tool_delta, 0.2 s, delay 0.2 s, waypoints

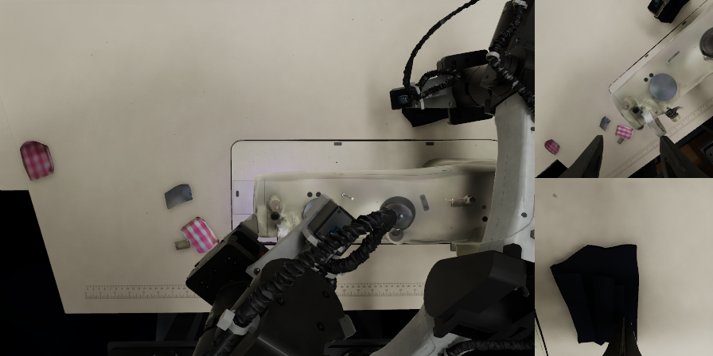R 311 715 106, 0 100 10, -17 -10 98, 0. L 10 430 -89, 19 90 40, 74 13 -65, 50. Camera 741, 2 100 -6, 100 -2 0

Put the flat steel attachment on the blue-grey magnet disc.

R499494508501500500500 L445460533490500512499
